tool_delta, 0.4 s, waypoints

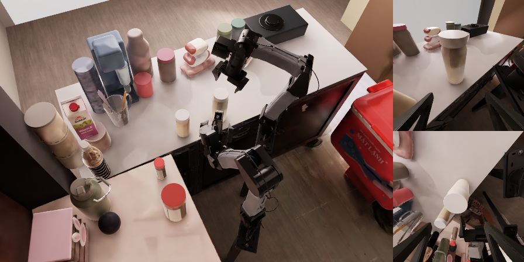R 129 961 825, -17 98 6, 82 17 -54, 92. L 99 1091 714, 21 34 92, 98 -2 -21, 91. Camera 1209, 0 85 53, 100 0 0

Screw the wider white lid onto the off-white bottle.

done
